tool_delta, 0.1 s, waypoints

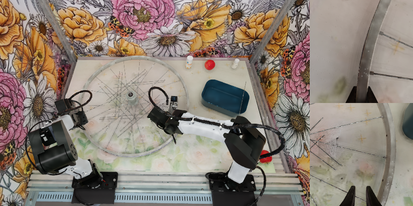R 86 832 405, 16 78 61, 99 -9 -14, 17. L -398 903 427, -11 88 46, 92 -9 39, 13. Camera 928, 0 86 51, 100 1 0

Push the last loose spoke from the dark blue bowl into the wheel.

R516538502505500500501 L500501500500500500495
